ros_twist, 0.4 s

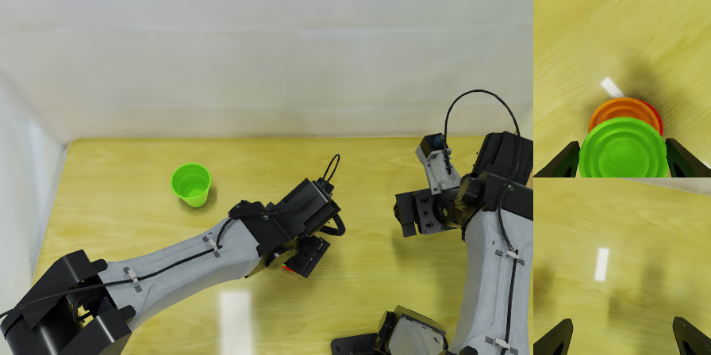R 213 -316 127, 41 4 -91, 8 -100 -1, 91. L 205 -93 69, 29 -26 -92, -71 -70 -3, 76. Camera -38 -10 820, 44 -6 -89, -14 -99 0

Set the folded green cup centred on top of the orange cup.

right_twist: {linear: {x: 0.000, y: 0.000, z: 0.000}, angular: {x: 0.00, y: 0.00, z: 0.00}}
right_gripper: {position: 0.092}
left_twist: {linear: {x: 0.001, y: -0.001, z: 0.000}, angular: {x: 0.00, y: -0.01, z: 0.01}}
left_gripper: {position: 0.068}
